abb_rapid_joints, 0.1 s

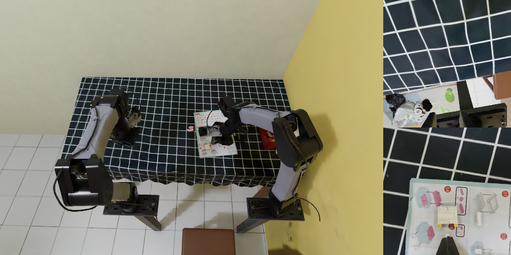R joints 29 105 65 -42 -25 -71, 266 -46 39, -10 44 -89, 98 21 -1, 1. L joints 3 74 63 -78 1 18, 201 293 137, -1 0 -100, -25 -97 0, 25. Camera -174 30 879, 52 2 -85, 3 -100 -1
T_ROB_R: MoveAbsJ [28.9,104.6,65.4,-42.3,-25.0,-71.5], vmax, fine, tool0;
T_ROB_R: g_MoveTo 0.6;
T_ROB_L: MoveAbsJ [2.6,74.4,62.8,-78.1,0.7,17.6], vmax, fine, tool0;
T_ROB_L: g_MoveTo 25.4;

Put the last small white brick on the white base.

T_ROB_R: MoveAbsJ [26.7,105.8,66.3,-44.0,-26.0,-74.5], vmax, fine, tool0;
T_ROB_R: g_MoveTo 1.6;
T_ROB_L: g_MoveTo 26.2;
